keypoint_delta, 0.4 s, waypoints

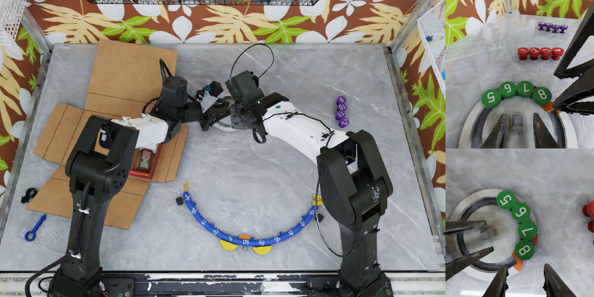R 72 804 464, -3 87 49, 100 0 7, 40. L 17 818 499, 88 34 32, 34 0 -94, 25. Camera 854, 0 91 41, 100 0 0

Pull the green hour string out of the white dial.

R498521510504498503494499502 L502499501498500509500500500
